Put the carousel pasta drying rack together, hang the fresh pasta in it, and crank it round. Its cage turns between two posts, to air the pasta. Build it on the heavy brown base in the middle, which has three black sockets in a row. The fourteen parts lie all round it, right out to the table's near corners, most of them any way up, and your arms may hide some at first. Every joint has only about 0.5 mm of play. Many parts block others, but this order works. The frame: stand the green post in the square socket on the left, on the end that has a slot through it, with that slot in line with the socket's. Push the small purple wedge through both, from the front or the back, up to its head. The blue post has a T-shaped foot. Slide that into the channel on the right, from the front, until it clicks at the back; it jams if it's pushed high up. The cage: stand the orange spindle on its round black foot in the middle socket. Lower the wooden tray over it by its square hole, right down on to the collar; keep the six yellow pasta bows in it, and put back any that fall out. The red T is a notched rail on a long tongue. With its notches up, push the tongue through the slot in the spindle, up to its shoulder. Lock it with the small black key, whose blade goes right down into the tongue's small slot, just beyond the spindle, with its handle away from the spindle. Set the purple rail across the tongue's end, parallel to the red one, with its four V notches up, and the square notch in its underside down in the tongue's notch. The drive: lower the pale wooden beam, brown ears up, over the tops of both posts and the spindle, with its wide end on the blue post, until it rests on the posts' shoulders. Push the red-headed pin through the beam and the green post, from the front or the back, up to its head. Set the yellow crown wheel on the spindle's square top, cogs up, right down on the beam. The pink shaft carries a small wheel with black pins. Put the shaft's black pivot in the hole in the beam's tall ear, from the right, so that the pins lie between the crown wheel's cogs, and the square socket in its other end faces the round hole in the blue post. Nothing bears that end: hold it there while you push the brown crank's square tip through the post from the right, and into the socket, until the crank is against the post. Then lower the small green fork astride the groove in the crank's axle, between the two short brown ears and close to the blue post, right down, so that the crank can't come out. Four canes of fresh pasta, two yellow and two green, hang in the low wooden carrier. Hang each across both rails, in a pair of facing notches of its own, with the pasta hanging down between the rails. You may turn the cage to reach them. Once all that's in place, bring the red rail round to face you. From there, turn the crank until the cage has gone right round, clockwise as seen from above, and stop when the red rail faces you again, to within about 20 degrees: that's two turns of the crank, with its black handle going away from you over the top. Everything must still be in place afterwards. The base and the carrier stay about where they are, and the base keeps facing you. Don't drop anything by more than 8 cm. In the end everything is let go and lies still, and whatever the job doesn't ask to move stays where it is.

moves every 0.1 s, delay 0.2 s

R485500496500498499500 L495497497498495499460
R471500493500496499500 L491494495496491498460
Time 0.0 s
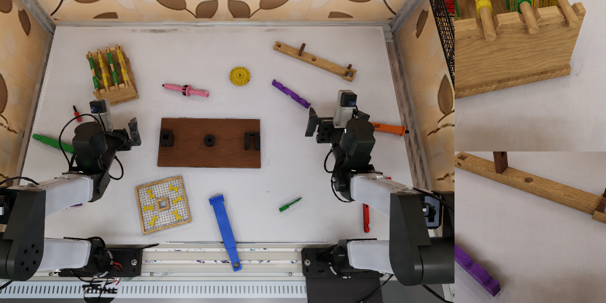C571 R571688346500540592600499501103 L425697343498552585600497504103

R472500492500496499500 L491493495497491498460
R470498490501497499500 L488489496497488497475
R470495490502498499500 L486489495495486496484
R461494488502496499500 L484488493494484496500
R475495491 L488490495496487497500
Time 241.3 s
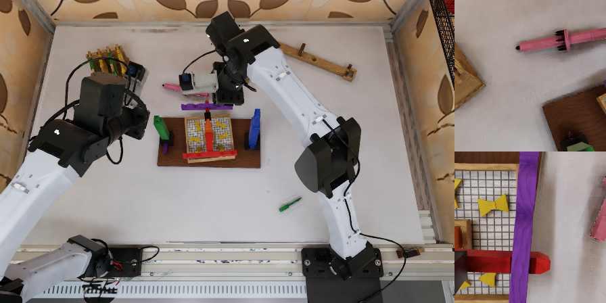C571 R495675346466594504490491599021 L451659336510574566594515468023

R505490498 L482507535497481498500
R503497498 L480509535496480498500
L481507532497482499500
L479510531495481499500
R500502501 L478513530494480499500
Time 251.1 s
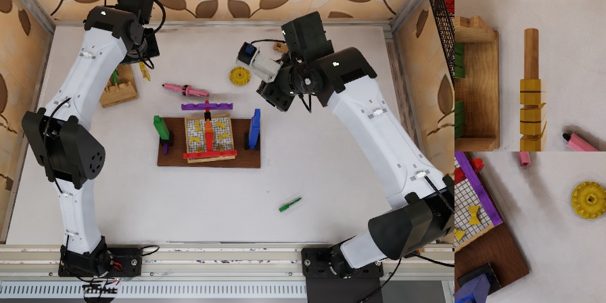C571 R522655340459584536550487586021 L446670379482588545596505529007

R524501494503514504500 L531464484509498493494
R524507492502515504500 L531461485510497493494
R530514486500517503500 L536457483510497492494
R524508491501514502500 L528459486510497493494
R520507493502513502500 L529458486510498493494
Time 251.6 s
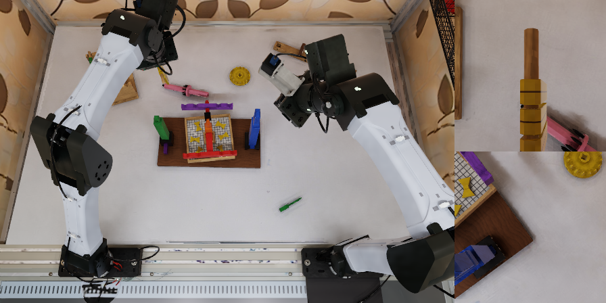C571 R534659333464584540565491576021 L460668373487588546596499529007

R518511494502512502500 L529461485510497494494
R521519490500513502500 L533459483511497494494
R517514494501511501500 L526462487510497495494
R513510497503510501500 L528466485510498496494
R510509498503509501500 L527468485509497496494
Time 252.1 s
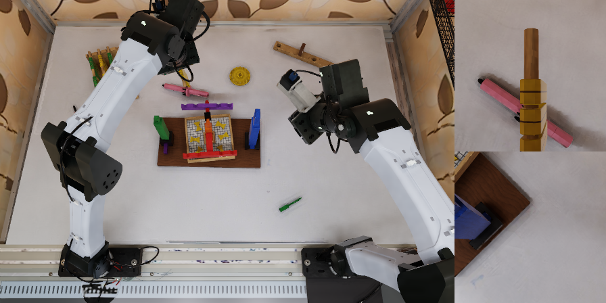C571 R542665327469585542574495567021 L475662367493587550596492528007

R512513496502509501500 L531471483509497497494
R510509498502507501500 L524474487508498497494
R508506500503506501500 L525483484507499500494
R506504502503505501500 L524493481505499502494
R506505501503506500500 L528494478505499503494
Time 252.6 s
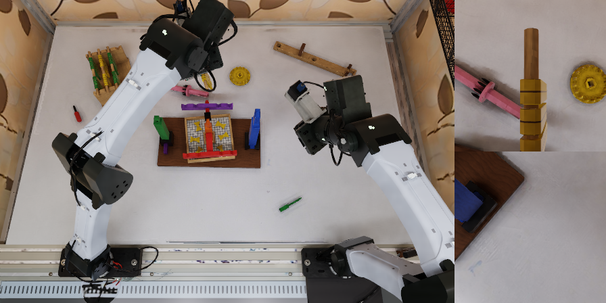C571 R545670324472586542579496561021 L488655361498584555596486525007

R506504502503505500500 L522493484505499502494
R505502503503504500500 L518495480505501505494
R503499504504503500500 L513498475505502508494
R503499504504503500500 L512500469504503510494
R502499504504502500500 L507501462503505512494
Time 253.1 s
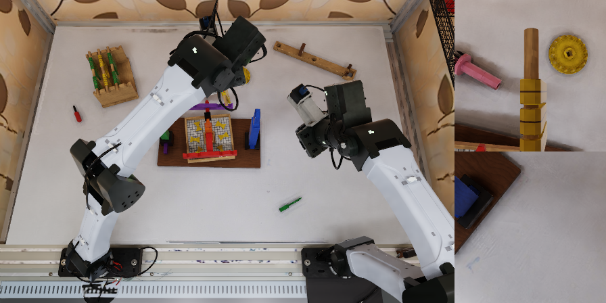C571 R546671323473586543581496559021 L498658352496583555597491521007

R502499504503502500500 L501496461504506512494
R501499504503502500500 L493493465504504512494
R501499503 L487484473506503509494
L486478479507502506494
L484478482507502505494
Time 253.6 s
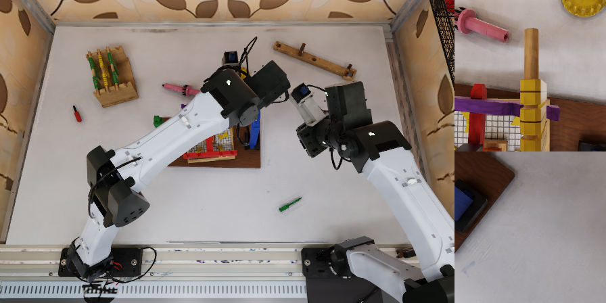C571 R546671324474585546582494557021 L503667337486585551599511510007

L487478487507501503494
L489481491506501502494
L491483493506501501494
L491485494506501501494
L492484495507501500494
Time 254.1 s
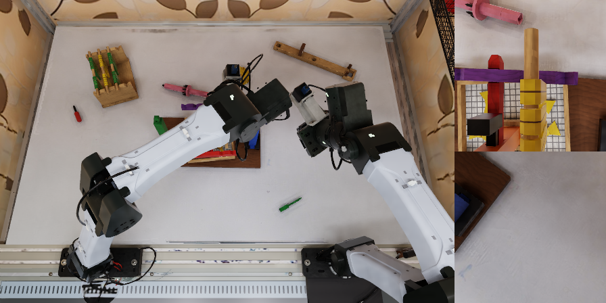C571 R547671325474585547582494557021 L500669331482584551598517507007

L494483498507500499494
L496483501508500498494
L496482502508500497494
L496481502507500497494
L496478502507500497494
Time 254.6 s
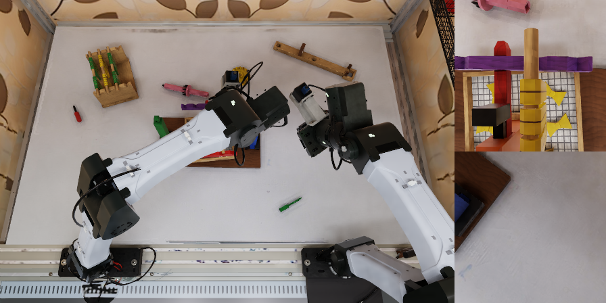C571 R547671325474585547582494557021 L498672330479584550598520506007

L497476502508500497494
L497476502508500497494
L497476502507500497494
L497478501506500497494
L498486500505500498494
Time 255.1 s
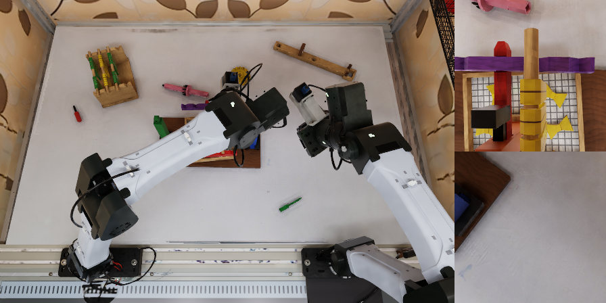C571 R547671325474585547582494557021 L498670330480583552598519507007

L499495500
L500503500
L501505500
L501504500
L501504500
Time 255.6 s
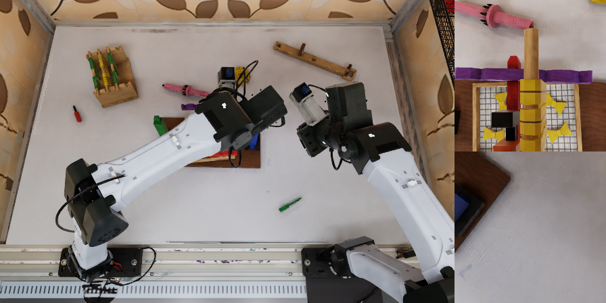C571 R547671325474585547582494557021 L497665330482580557598517507007

L500504500
L500504500
L500504500
L500503500
L500503500
L500503500
L500504500
L500505501
L500509501499499501494
L500511501498499501494
L501515502
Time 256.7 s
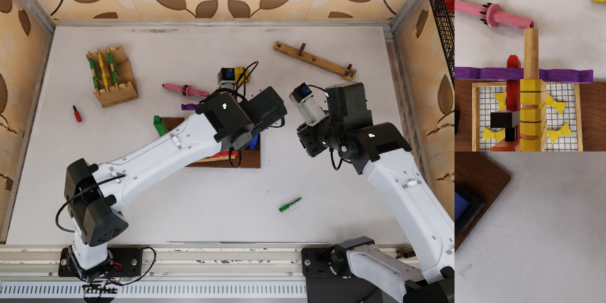C571 R547671324474585547582494557021 L497666330482581556598517507007

L501518502
L501522502498499501494
L501524502
L502524502
L502523502
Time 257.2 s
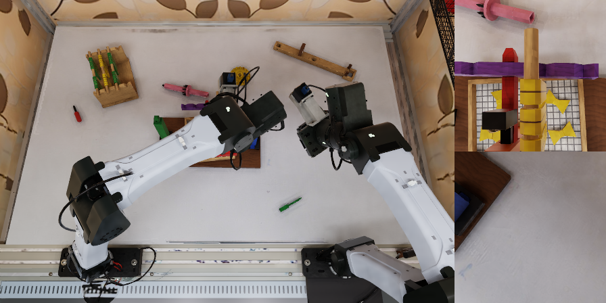C571 R547671324474585547582494557021 L497672330480581555598519507007

L503518503
L503515503
L503513503
L502513503
L501509502
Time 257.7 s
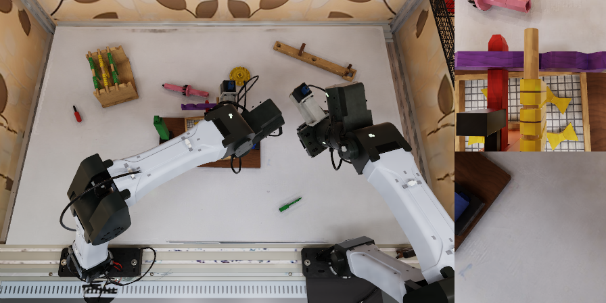C571 R547671324474585546582494557021 L497678330480581555598520507007

L501509502
L501509502
L500510502
L499510501
L499508501
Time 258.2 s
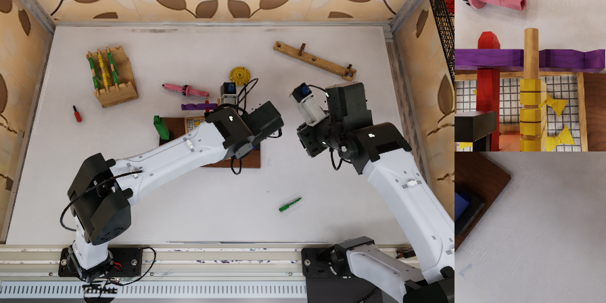C571 R547671324474585546582494557021 L498681330481581556598519507007

L500506501
L500504502
L500504501
L499504501
L499504501
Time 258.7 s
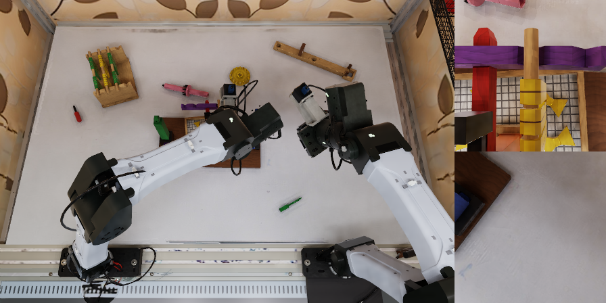C571 R547671324474585546582494557021 L498682330480581555598519507007

L499503501
hold
hold
hold
hold
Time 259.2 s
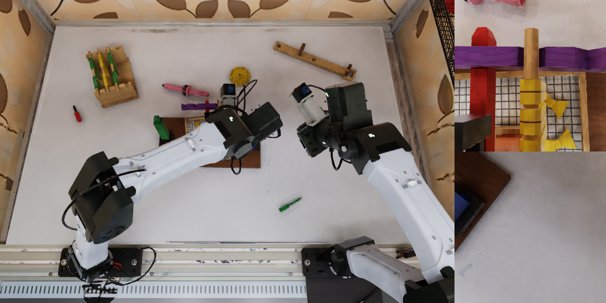C571 R547671324474585546582494557021 L497683331480581555598519508007

L500500500499501500514
L500500500499501500512
L500500500500500500510
hold
hold
hold
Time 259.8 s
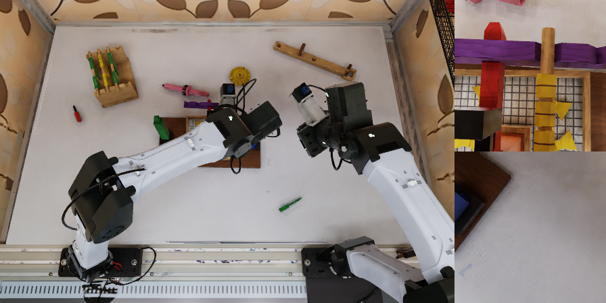C571 R547671324474585546582494557021 L497683331481582554598518508019

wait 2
L502495490
L505490481
L505483471
L506476463
L499466466
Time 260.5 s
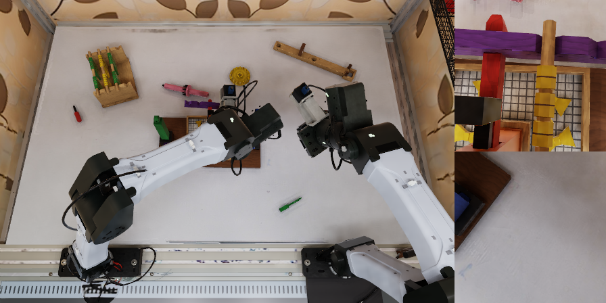C571 R547671324474585546582494557021 L499683327480582554598519507019

L491456473502497497500
L474445489502495493500
L460439502501494492500
L454445511500495491500
L452457515498495494500
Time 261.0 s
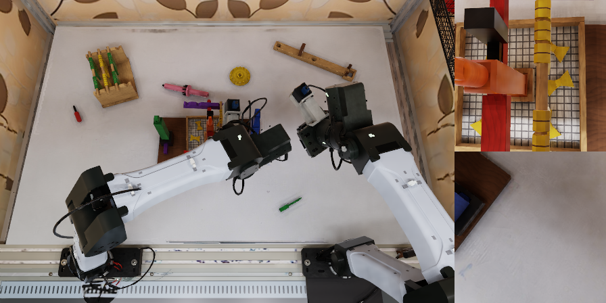C571 R547671324474585546582494557021 L497673318481583553598517507019

L456470514497498496500
L462479514496500497500
L463482516496501496500
L464480519497500494500
L465481522498501494500
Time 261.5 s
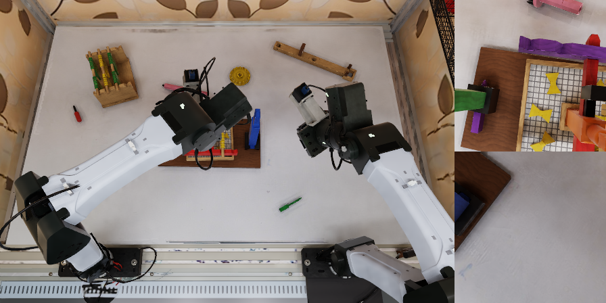C571 R547671324474585546582494557021 L479662327482585549598512516019

L468484523499501493500
L470485525500502493500
L483486516501503493500
L484487517501503493500
L481488520501502493500
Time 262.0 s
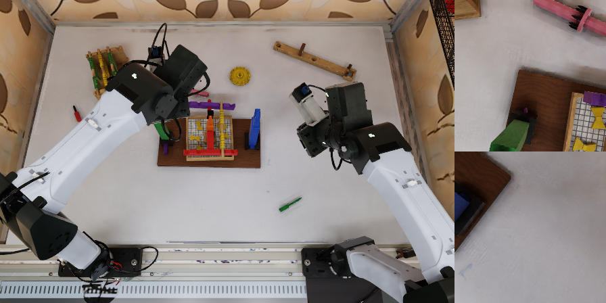C571 R547671324474585546582494557021 L463661338483588543597509521019

L476488526502502492500
L481487522503501493500
L485488523503502493500
L485490525503502493500
L480493532503502492500
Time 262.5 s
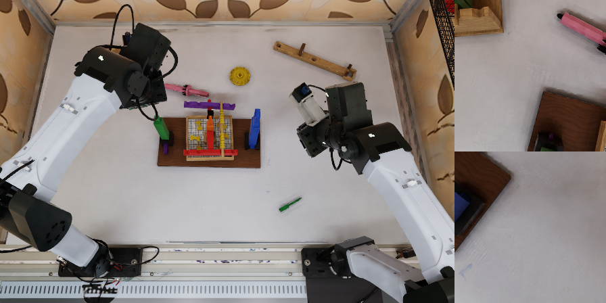C571 R547671324474585546582494557021 L452661344486590540597505522019

L484495526503501494500
L484497526502502494500
L484497527502502494500
L478498532503501493500
L482497525503501494500
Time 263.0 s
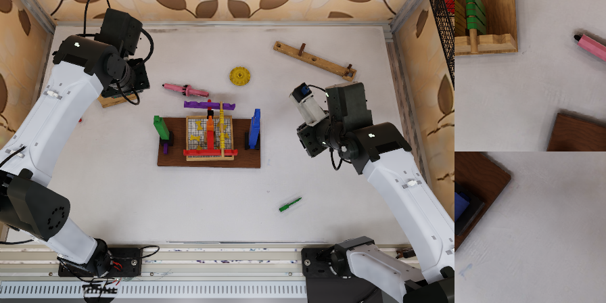C571 R547671324474585546582494557021 L443663352490592538597500524019

L482498523503502494500
L481498525503502494500
L477499530504501493500
L469502530503500493500
L471503526503501494500
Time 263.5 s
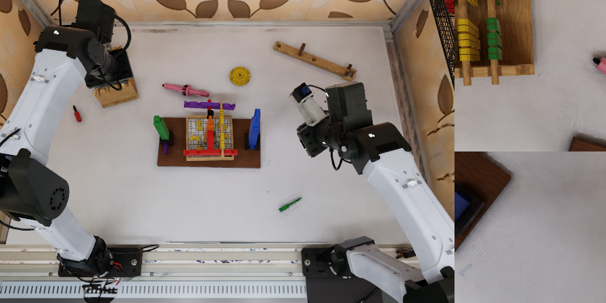C571 R547671324474585546582494557021 L431667360494593536596496527019

L478500522503502494500
L489496518504503495500
L492494516505503496500
L492494513505502496500
L490494513504501496500
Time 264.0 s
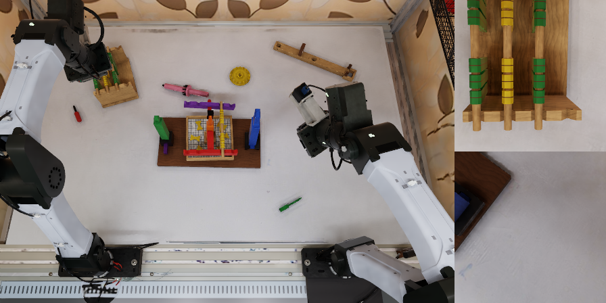C571 R547671324474585546582494557021 L420671365497594533595493530019

L490494513504501497500
L492494513504501497500
L497494510504502498500
L497493509504502498500
L496493509504502498500
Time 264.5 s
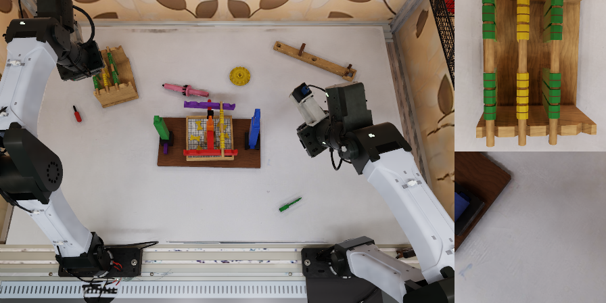C571 R547671324474585546582494557021 L416673367499594533595491531019

L494493510504501497500
L494493510504501497500
L497492509504501498500
L500492508504501498500
L502491508504502498500
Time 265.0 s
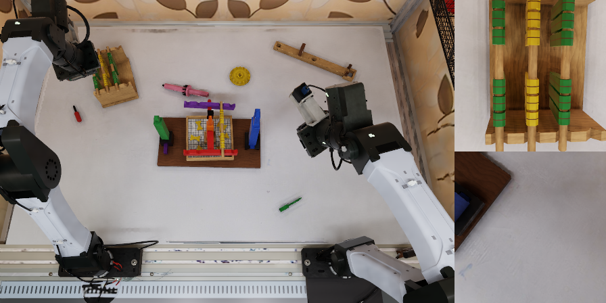C571 R547671324474585546582494557021 L413674368500595532594490532019

L502491508504502498500
L502491508504501499500
L502491507504501499500
L501492506504501499500
L501495504503501499500
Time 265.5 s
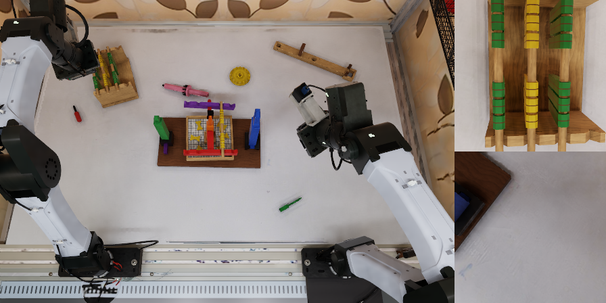C571 R547671324474585546582494557021 L413673369500594534595489531019

L501496503
L500497502
L500497501
L499498501
L499498500
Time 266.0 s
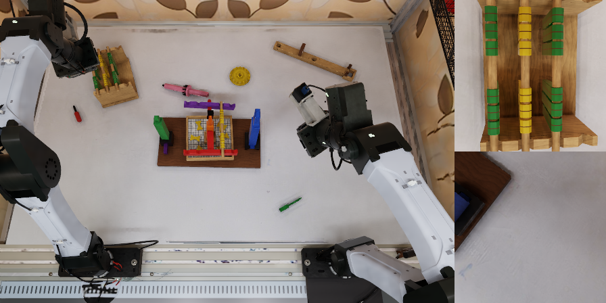C571 R547671324474585546582494557021 L414672370502593536595487530019

L499498500
L500498499
L500498499
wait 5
L499508506500500501505
L497518512500500501505
L495531519
L494542523
L495542519497499501500
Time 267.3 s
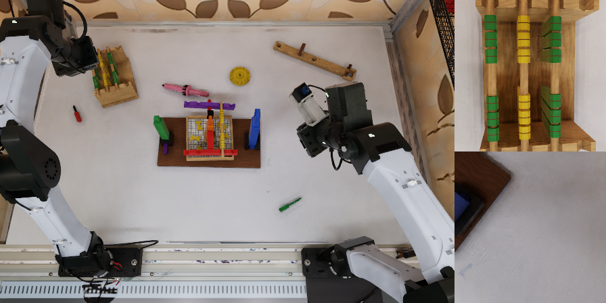C571 R547671324474585546582494557021 L413672372501592538595487529023

L496540516497499501500
L498533515
L498529513
L499530511
L500529508
